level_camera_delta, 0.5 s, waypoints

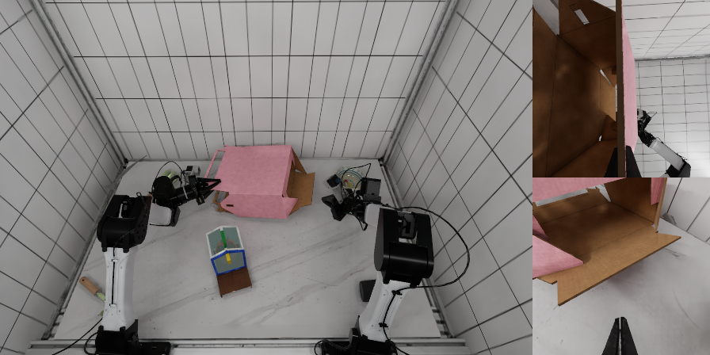R 203 811 594, -60 52 60, 69 -3 72, 0. L -187 778 651, 92 -1 40, 0 -100 -2, 3. Camera 898, -1 75 66, 100 1 0

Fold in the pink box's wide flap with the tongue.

R508518503493504497500 L527499473497507503497
